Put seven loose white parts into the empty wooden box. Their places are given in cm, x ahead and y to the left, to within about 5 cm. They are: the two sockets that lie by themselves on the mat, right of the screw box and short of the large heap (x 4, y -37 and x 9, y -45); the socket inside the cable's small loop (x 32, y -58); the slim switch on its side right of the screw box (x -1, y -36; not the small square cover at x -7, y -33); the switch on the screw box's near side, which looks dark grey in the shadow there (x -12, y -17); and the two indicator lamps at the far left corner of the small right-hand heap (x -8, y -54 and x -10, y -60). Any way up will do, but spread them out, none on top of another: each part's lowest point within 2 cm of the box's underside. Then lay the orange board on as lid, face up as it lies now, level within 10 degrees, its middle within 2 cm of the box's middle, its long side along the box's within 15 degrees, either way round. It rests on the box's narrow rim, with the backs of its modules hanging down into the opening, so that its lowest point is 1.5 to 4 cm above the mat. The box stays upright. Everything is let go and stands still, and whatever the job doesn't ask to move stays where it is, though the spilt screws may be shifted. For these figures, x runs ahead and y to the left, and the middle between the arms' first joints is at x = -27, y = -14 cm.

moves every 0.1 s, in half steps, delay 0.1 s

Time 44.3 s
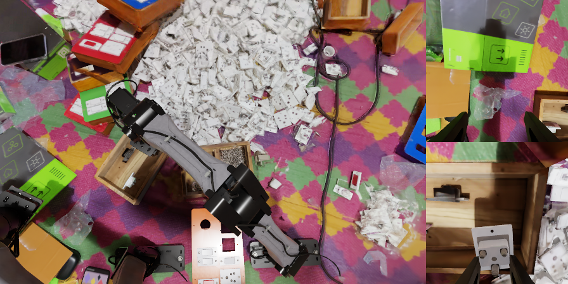C575 R451677298482598507548502588034 L385647247464591519546500589065

R505558509503504492490
R503552508505504492490
R503550506505504490490
R503546508505504490490
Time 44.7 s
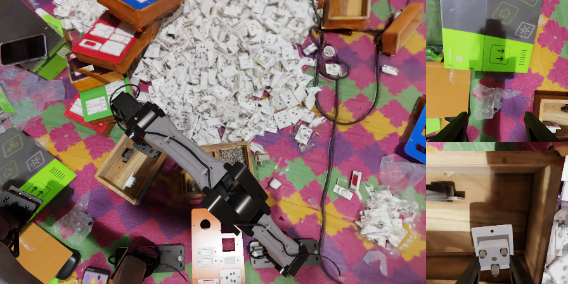C575 R451682297483598507548503588034 L385647247464591519546500589065

R505546509503504490490
R507548507503504490490
R508544505503504492490
R506538505503504492490
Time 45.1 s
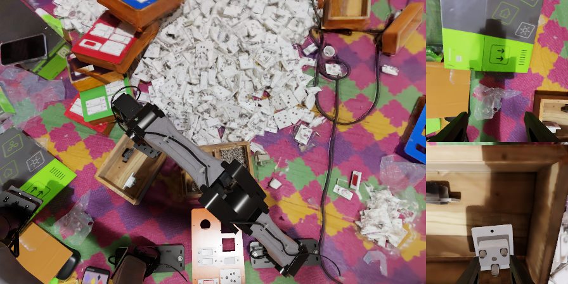C575 R451685297483598506548503588034 L385647247464591519546500589065

R503532506505502492490
R503528508505504492490
R503528508505504492490
R503528506505502492490
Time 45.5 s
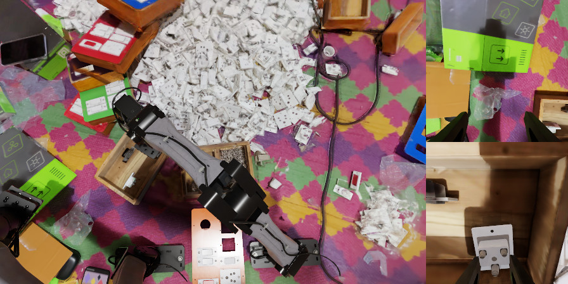C575 R452686297484599506548503588034 L385647247464591519546500589065

R504522504505502494490
R504514504
R504506502
hold
